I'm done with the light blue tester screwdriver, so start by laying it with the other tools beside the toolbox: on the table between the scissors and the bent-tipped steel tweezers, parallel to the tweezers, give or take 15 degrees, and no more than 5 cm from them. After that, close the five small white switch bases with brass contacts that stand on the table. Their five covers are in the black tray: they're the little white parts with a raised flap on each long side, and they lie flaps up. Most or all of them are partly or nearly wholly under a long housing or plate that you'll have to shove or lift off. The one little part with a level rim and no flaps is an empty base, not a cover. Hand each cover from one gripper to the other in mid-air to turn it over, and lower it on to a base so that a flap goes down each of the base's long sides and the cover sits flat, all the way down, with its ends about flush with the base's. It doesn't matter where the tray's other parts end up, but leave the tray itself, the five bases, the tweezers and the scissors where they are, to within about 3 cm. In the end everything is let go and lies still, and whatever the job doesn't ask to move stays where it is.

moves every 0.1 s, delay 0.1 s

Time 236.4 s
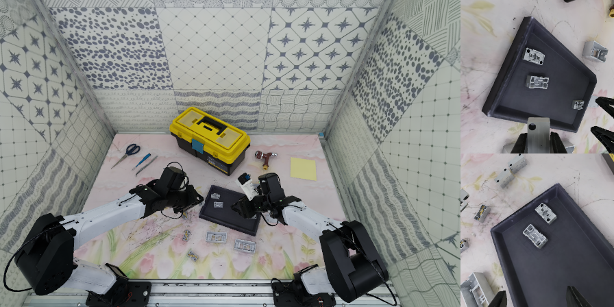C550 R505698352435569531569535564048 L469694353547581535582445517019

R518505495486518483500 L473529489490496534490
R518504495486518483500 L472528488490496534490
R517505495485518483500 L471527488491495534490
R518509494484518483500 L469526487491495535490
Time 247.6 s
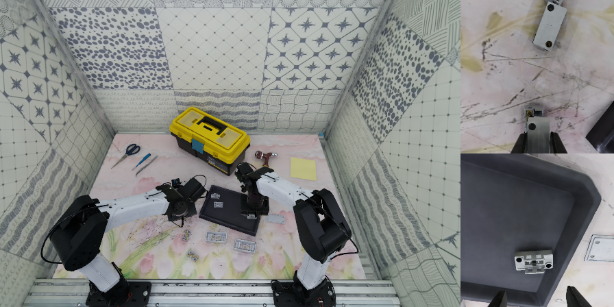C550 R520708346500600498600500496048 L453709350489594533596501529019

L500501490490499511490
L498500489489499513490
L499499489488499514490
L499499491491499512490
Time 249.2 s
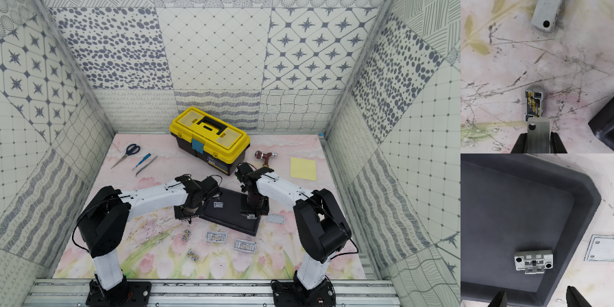C550 R520708346500600498600500496048 L455708347473594520594521528019

L496503502
L492505504
L490506505500501499490
L490508505
L490508505
L493508506502501498490
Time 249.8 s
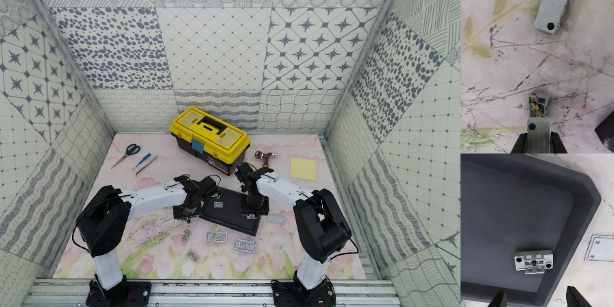C550 R520708346500600498600500496048 L453709348472594520594522527019

L495506505
L496505504
L497503504
L497504503
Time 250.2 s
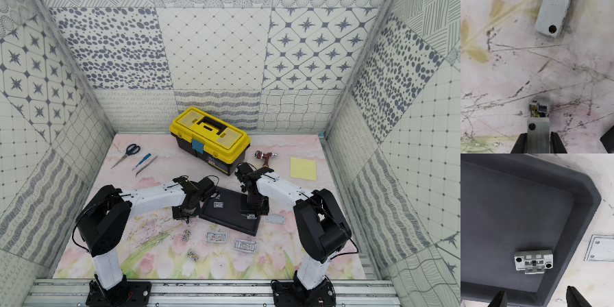C550 R520708346500600498600500496048 L452711348473594521594521526019

L497504503
L496503503
L496503502
L496502502
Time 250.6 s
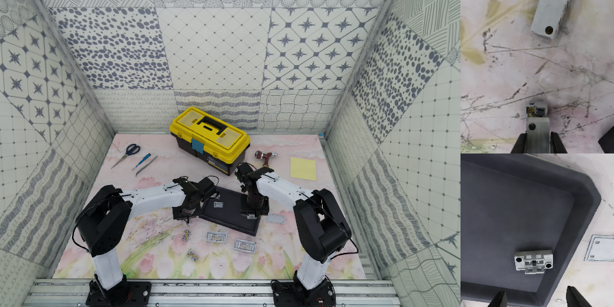C550 R520708346500600498600500496048 L452712349474594521594520526019

L496502501
L496502501
L496502501
L496501501
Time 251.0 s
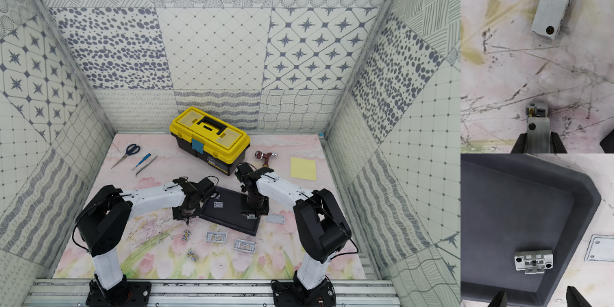C550 R520708346500600498600500496048 L452713348474594521594521526019

L498499502
L500498502
L501497501
L501497500
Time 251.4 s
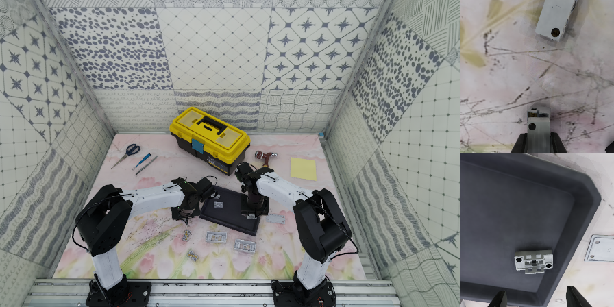C550 R520708346500600498600500496048 L451713349474594521594520526019

L501497500
L500498500
hold
hold
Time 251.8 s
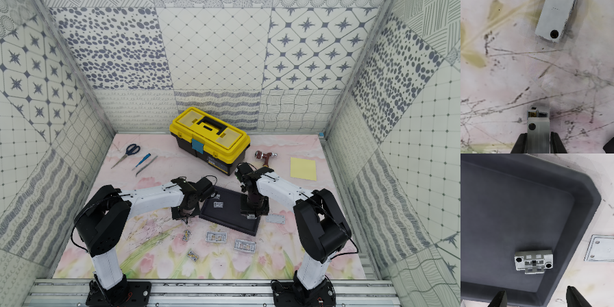C550 R520708346500600498600500496048 L451713349474594522594520527019

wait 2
L500501500
L499502500
L499503500
L499504500
L500503501
L500503501
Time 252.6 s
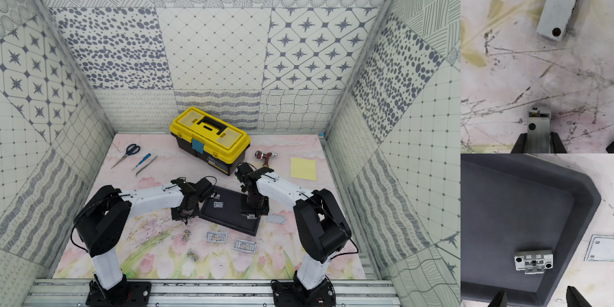C550 R520708346500600498600500496048 L451713349474594522594520526019

L499503501
L497504501
L497504501
L498504501
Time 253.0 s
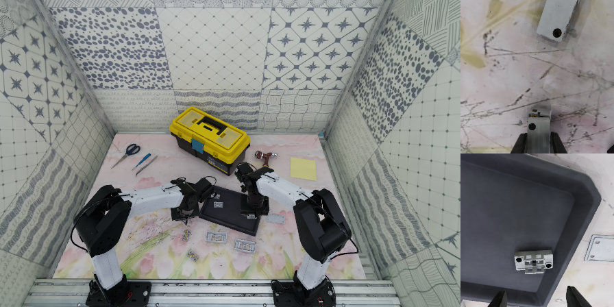C550 R520708346500600498600500496048 L451714349474594522594519526019

L500505503502501497490
L502506505506501494490
L502507504508501491490
L502508504509500489490
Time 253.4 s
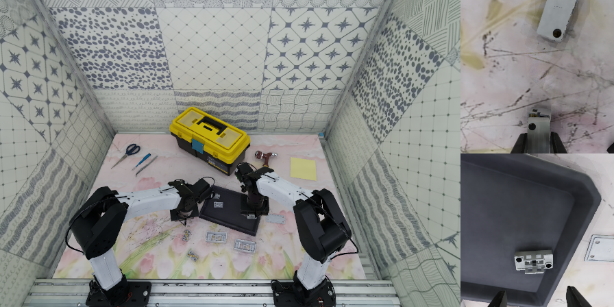C550 R520708346500600498600500496048 L450714349478594525595516526019

L502509503509500489490
L502511503509500489490
L501512501506500492490
L500514500502500495490
